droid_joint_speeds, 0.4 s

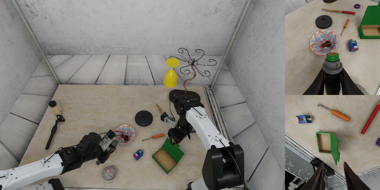R joints 11 88 73 -80 -9 -32, 235 -232 149, -9 14 -99, 66 -73 -17, 49. L joints -47 63 27 -10 -2 0, 214 87 102, 52 -49 -70, -72 -70 -4, 31. Camera -131 -80 895, 66 2 -75, 2 -100 -1

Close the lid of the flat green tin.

[-0.03, 0.01, -0.01, 0.03, 0.03, -0.03, 0.49, 0.00, 0.00, 0.00, 0.00, 0.00, 0.00, 0.82]
